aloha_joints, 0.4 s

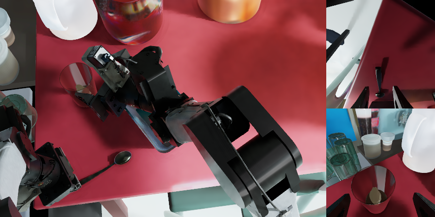R joints 29 126 66 42 -25 -8, 460 154 90, 55 78 -28, 82 -58 -1, 92. L joints 19 93 51 -46 17 -97, 266 216 39, 12 -27 -96, 91 42 0, 36. Camera -4 -4 866, 43 2 -90, -11 -99 -8
[0.324, 1.623, 0.895, -0.810, 0.293, -1.688, 0.39, 0.508, 2.194, 1.146, 0.731, -0.433, -0.134, 1.00]

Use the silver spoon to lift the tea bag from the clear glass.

[0.314, 1.661, 0.851, -0.735, 0.309, -1.694, 0.39, 0.535, 2.278, 1.227, 0.739, -0.446, -0.126, 1.00]
